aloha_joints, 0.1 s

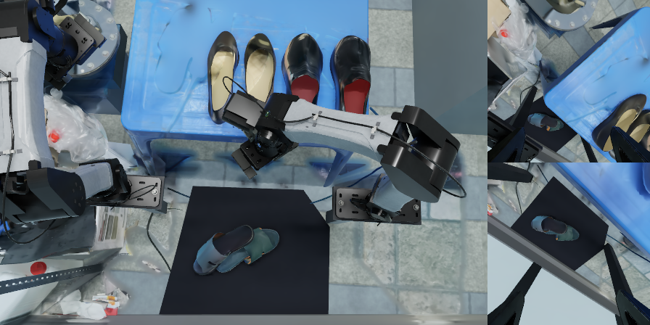R joints 67 98 63 -54 -10 27, 86 -26 551, -16 9 -98, 63 -76 -17, 92. L joints 11 72 77 -80 2 -39, 237 350 714, 25 2 -97, 74 -65 17, 86. Camera -104 4 1455, 20 1 -98, 6 -100 0
[0.188, 1.262, 1.340, -1.395, 0.026, -0.684, 0.93, 1.172, 1.706, 1.095, -0.941, -0.182, 0.479, 0.99]

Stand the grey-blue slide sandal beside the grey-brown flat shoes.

[0.327, 1.216, 1.347, -1.418, 0.048, -0.606, 0.94, 1.249, 1.766, 1.015, -0.811, -0.230, 0.384, 0.99]
